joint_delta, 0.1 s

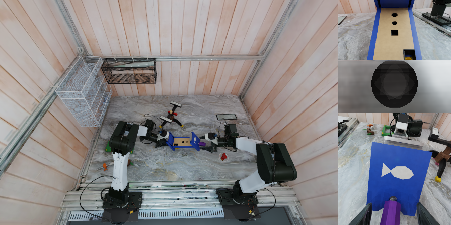R joints 1 90 37 -9 -65 -69, 278 -145 91, 17 91 -37, 98 -13 14, 61. L joints -16 126 67 -20 71 78, 317 47 20, -21 -93 -32, -98 22 1, 20. Camera -117 59 880, 63 -1 -78, -2 -100 0

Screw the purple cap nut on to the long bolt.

R500496492512501205501 L500500500500500500487
